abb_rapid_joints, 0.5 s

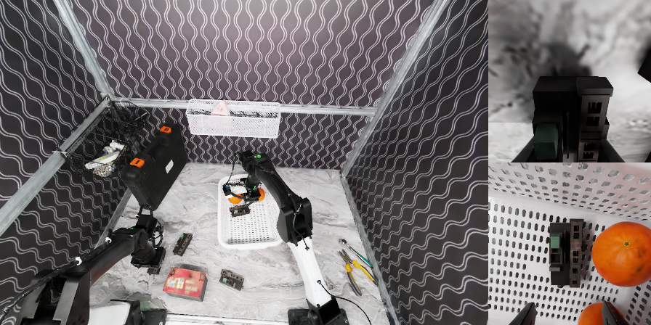R joints 25 142 141 -85 -12 -80, 430 -66 106, -4 23 -97, 97 25 2, 56. L joints -4 78 36 -47 1 0, 189 290 27, 0 -1 -100, -8 -100 1, 42. Camera -74 -43 884, 68 -2 -73, -1 -100 1
T_ROB_R: MoveAbsJ [24.8,142.0,141.2,-85.1,-12.3,-79.6], vmax, fine, tool0;
T_ROB_R: g_MoveTo 56.1;
T_ROB_L: MoveAbsJ [-4.3,78.5,35.6,-46.8,1.2,0.5], vmax, fine, tool0;
T_ROB_L: g_MoveTo 41.7;

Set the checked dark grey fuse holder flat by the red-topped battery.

T_ROB_R: MoveAbsJ [24.7,141.7,140.1,-85.7,-13.0,-79.7], vmax, fine, tool0;
T_ROB_R: g_MoveTo 56.2;
T_ROB_L: MoveAbsJ [-4.2,78.6,35.4,-48.4,0.7,0.6], vmax, fine, tool0;
T_ROB_L: g_MoveTo 0.0;
